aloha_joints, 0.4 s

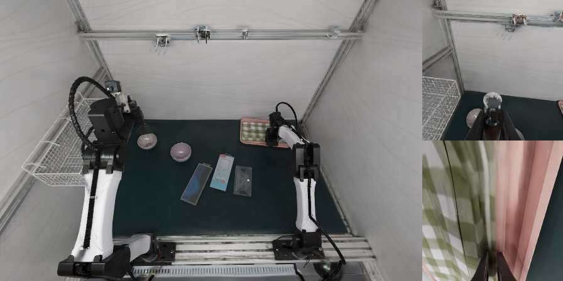R joints 3 142 120 -46 4 99, 573 -302 21, 38 -6 -92, -91 13 -39, 9. L joints 1 70 95 -34 -6 -2, 365 323 484, 98 10 -17, 11 -99 3, 18. Camera -125 60 886, 63 -1 -77, -1 -100 0
[0.010, 1.221, 1.653, -0.599, -0.109, -0.039, 0.20, 0.044, 2.476, 2.098, -0.799, 0.063, 1.729, 0.09]

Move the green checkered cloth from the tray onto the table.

[0.010, 1.221, 1.653, -0.599, -0.109, -0.039, 0.00, 0.043, 2.428, 2.106, -0.775, 0.072, 1.724, 0.00]
